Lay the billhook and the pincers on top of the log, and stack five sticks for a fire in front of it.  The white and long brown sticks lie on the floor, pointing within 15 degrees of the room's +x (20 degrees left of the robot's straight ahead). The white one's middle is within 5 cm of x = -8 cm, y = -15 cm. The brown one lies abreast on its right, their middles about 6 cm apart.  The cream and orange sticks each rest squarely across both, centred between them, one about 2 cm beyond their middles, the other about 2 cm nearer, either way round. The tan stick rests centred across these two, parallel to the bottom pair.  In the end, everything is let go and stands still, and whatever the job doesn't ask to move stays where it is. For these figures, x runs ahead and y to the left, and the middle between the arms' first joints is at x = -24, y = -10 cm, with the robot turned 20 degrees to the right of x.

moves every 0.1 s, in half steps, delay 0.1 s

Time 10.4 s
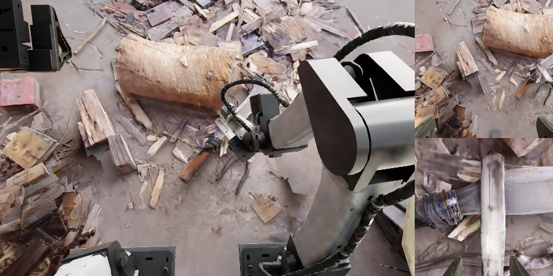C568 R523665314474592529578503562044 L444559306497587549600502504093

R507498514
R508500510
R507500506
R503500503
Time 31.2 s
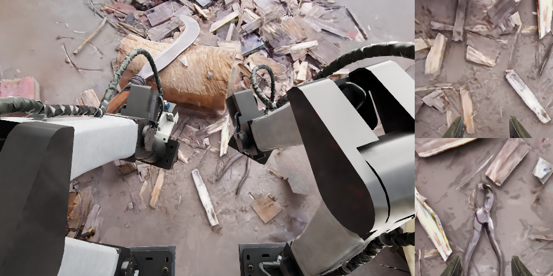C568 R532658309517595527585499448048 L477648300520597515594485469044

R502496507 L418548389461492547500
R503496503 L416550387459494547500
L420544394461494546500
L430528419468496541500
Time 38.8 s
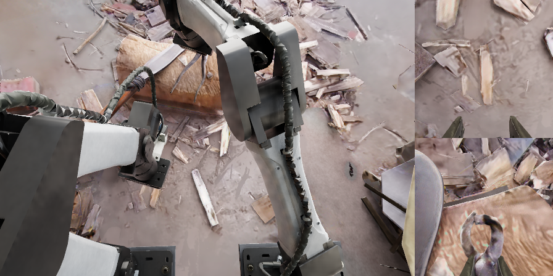C568 R500633371523589538591494458022 L466654286500600499596500472044

R502460515513504497490
R502460515513504497490
R500460515513504497490
R501462513513504497490
R499464512511504499490
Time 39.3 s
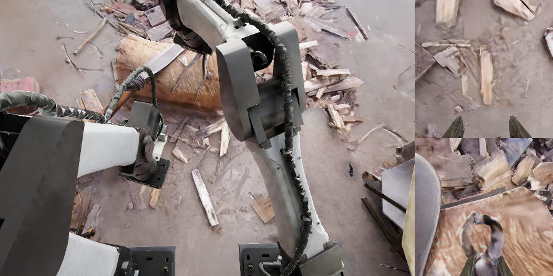C568 R501632371525589539590493457022 L466654286500600499596500472044

R497466512510502501490
R495468511508500502490
R496476507506500502490
R497478505
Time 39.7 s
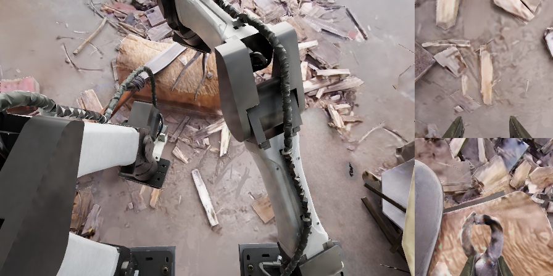C568 R501631372527587541590493456022 L466654286500600499596500472044

R497482503
R498486501
R500486500
R500488500
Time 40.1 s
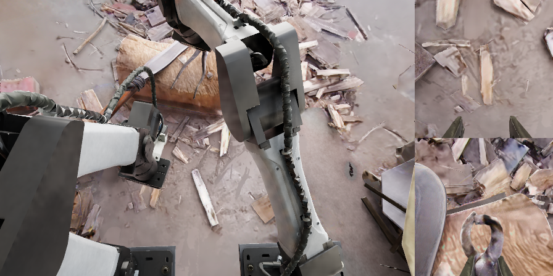C568 R501629373526587542590494456022 L466654286500600499596500472044

R500492500
hold
R501506498
R501506498
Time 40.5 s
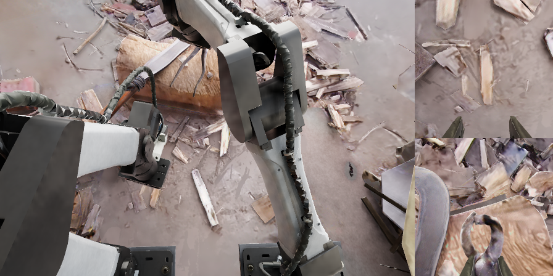C568 R501628373526586543590495456022 L466654286500600499596500472044

R501506498
R501506498
R501506498
R501506498
R501506498
R500506500
R501506498
R499524498494502500490
R499542498488502499490
R499556498488504499490
R499578498485504500490
R504596486482504497490
R504598486482502497490
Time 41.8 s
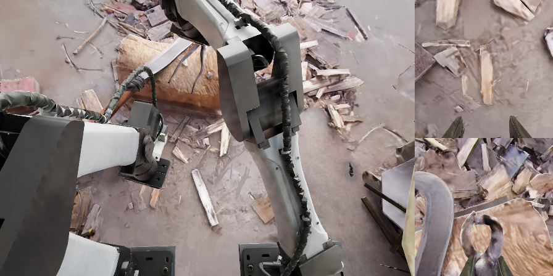C568 R500628374526587543589495455021 L466654286500600499596500472044

R503582488486502498490
R503570490490500499490
R502564492490500499490
R503562490490500499490
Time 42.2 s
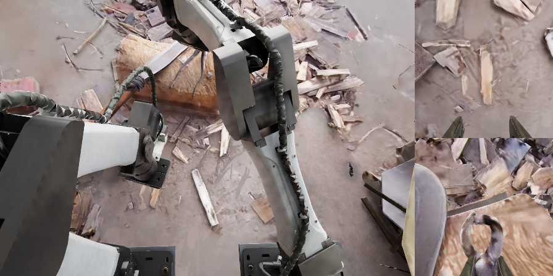C568 R500632373527587541589494455021 L466654286500600499596500472044

R503556490490500499490
R503556490490500499490
R503558490490500499490
R503558488488500499490
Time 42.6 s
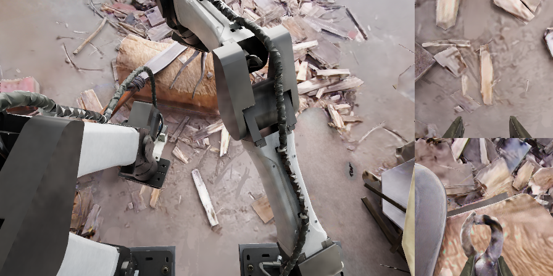C568 R500632374527587541589494455021 L466654286500600499596500472044

R503556488488500499490
R503546488490500499490
R502524492494502500490
hold
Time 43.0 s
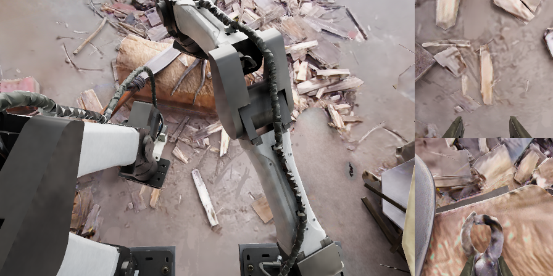C568 R500639372527589537589491455021 L466654286500600499596500472044

hold
hold
R500496500499500502521
R498494499499500502521
R498492499499500502519
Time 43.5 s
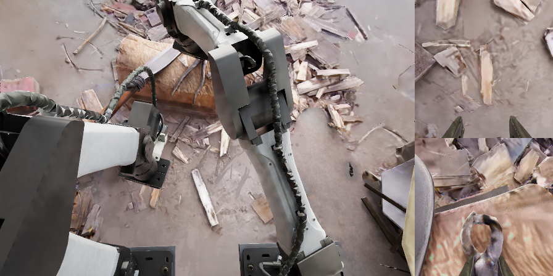C568 R500639372527589538589492455031 L466654286500600499596500472044

R501492498
R501482496
R501472498
R507446496
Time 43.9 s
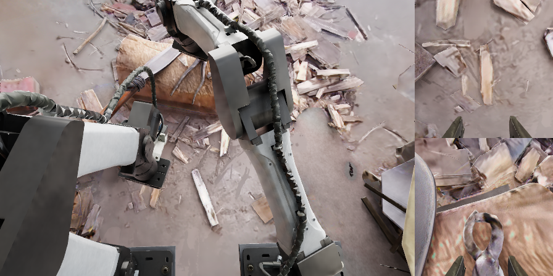C568 R500639372527589537589492455041 L466654286500600499596500472044

R514424493
R560422470494476498500
R603414453492456498500
R635420443486420498500
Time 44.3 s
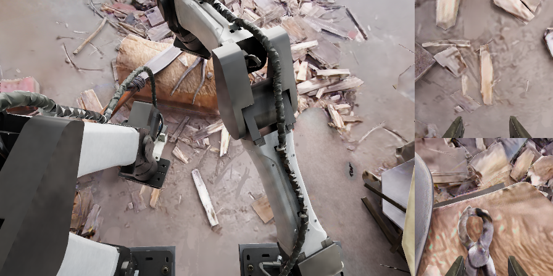C568 R504635368526591533590489459041 L466654286500600499596500472044

R638428462489392501500
R616460475489366503500
R596494467482350499500
R577526458478342498506
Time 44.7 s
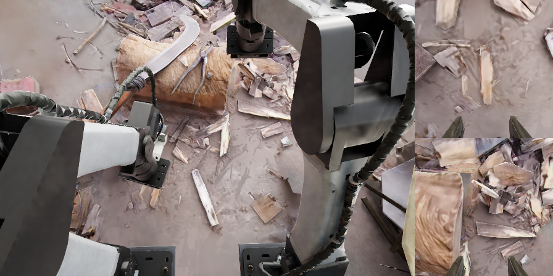C568 R531626359512595530599488498041 L466654286500600499596500472044

R568540448475338500506
R564566436475336502506
R565592426471334501500
R560628421469356500500
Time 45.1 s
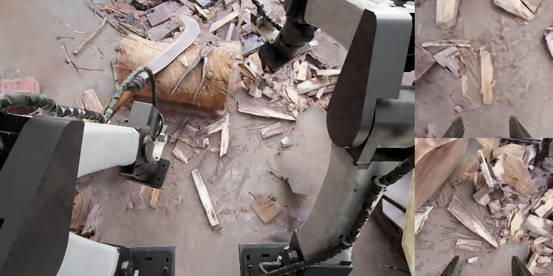C568 R546630354496597522578489561048 L466654286500600499596500472044

R553654417468378502500
R524636434478414506500
R498604454488444507500
R484556481498468508500
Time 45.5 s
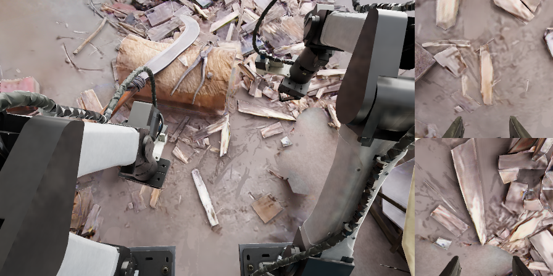C568 R557651345491600504540500592049 L466654286500600499596500472044

R479528492502480509500
R480518491500486508500
R479518484496488507500
R478518480494490509500
